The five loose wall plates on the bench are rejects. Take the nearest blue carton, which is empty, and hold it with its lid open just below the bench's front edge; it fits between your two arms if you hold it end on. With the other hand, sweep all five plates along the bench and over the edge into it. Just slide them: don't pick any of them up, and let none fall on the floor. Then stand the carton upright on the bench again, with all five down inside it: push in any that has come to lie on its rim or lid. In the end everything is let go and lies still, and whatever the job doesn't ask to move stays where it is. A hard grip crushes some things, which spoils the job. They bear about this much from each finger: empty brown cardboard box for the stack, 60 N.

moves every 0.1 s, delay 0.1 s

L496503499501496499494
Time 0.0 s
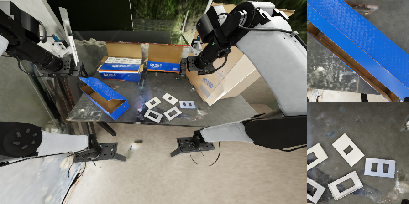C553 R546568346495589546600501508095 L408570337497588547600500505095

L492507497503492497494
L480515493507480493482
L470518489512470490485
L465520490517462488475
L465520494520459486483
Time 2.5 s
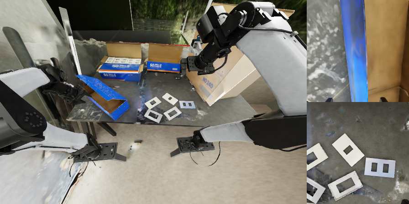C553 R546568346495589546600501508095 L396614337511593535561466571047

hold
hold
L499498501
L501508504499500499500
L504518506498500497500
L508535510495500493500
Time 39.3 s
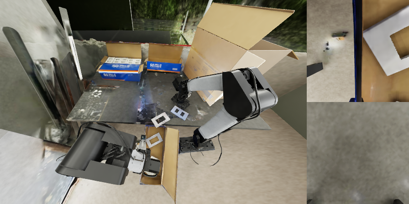C553 R552641347514598517564504423079 L487674274502590544600501493004

R500500500500500500500
R510501503
R505501500
R502501499
R502501499
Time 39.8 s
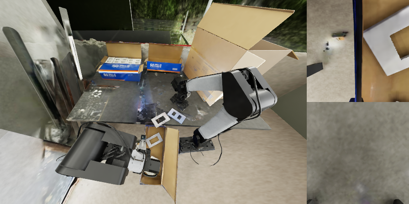C553 R551641346513598516564504423079 L487674274502590544600501493004

R503501499
R503488499500500499492
R502475499500500499492
R504473491497488499484
R506474485495477499484
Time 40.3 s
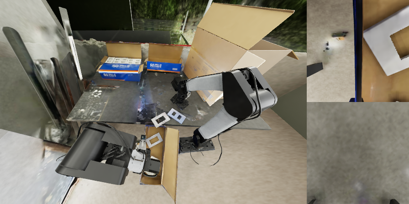C553 R551639346513598515566503425067 L487674274502590544600501493004

R510479473491461499484
R512485464487451498488
R515490454483441497487
R515491450481435497491
R515493449480431497491
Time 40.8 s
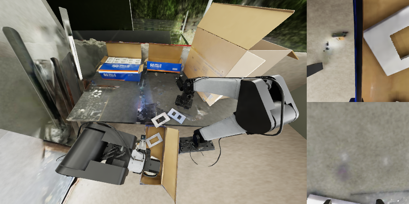C553 R554634334508599507596495473042 L487674274502590544600501494004

R515495448480429497495
R515497449480430498500
R515498450481433498500
R513498457483440499500
R512499461485447499500
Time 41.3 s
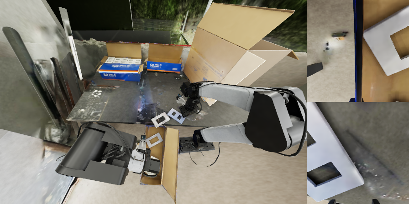C553 R559634317511599492585495552037 L487674274502590544600501494004

R510506474489464499500
R508513483493478498500
R506515491496489498500
R504514497499494499500
R502510501501497499500
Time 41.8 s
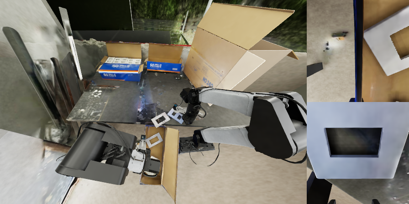C553 R561639310514598486566501575037 L487674274502590544600501494004

R501507502
R502503501
R502501500
R503499499
R503498497
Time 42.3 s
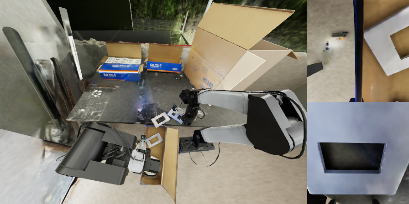C553 R561641311514598488565500576037 L487674274502590544600501494004

R503498496
R503498496
R503498496
R502498496
R502498497
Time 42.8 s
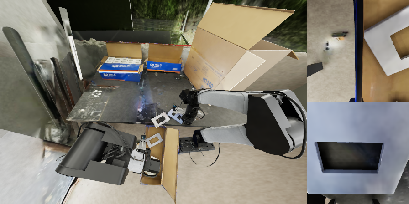C553 R561641311515598487565500576037 L487674274502590544600501494004

R501499498
hold
hold
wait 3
R492501504500501501500
R484503508501501502500
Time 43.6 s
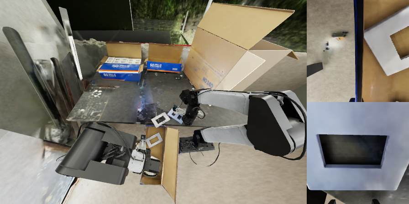C553 R562641310515598487564500577037 L487674274502590544600501494004

R472503519
R463501531502503502500
R457500541503504503500
R456500543504505504500
R457500543503505504500
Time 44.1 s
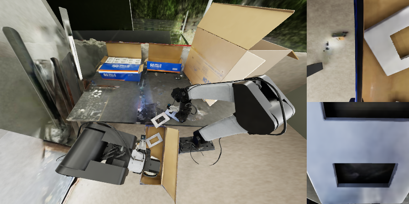C553 R551641318518597486562500579037 L487674274502590544600501494004

R458500542502505504500
R471490530501505503500
R484480516501504503500
R494479510502513502500
R496483511504522502500
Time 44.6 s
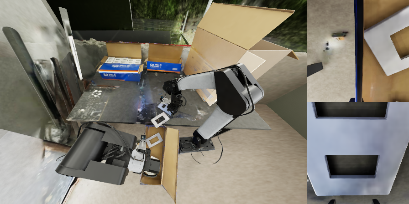C553 R541638329516598488564499576037 L487674274502590544600501494004

R494485519508535503509
R493486525512544504509
R491487531514552505510
R490488535517556505505
R489490540519559505507
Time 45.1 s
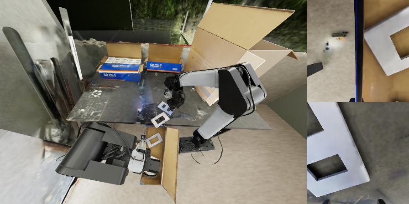C553 R541634336511599493592492538049 L487674274502590544600501494004

R489493542519561505500
R489496543519560505500
R491499543519559504500
R494503539516552503500
R495504536515547502500
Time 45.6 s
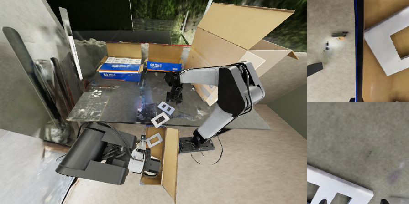C553 R538633346507600505597494477054 L487674274502590544600501494004

R496510529512533502500
R497516524510521501500
R498518518507512501500
R500520513505507500500
R500516511504505500500
